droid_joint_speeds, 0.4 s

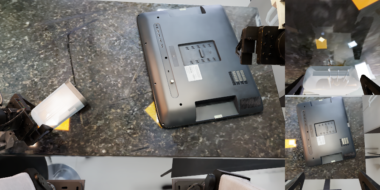R joints -13 76 97 -83 -6 -11, 274 -276 322, 48 -1 -88, -2 -100 0, 95. L joints 31 81 33 -37 27 -102, 217 272 27, 30 -34 -89, 75 66 0, 95. Camera 3 -6 716, 39 -5 -92, -1 -100 5

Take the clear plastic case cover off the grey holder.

[0.00, 0.00, 0.00, 0.00, 0.00, 0.00, 0.00, -0.15, -0.01, -0.03, 0.12, -0.02, -0.20, 0.00]
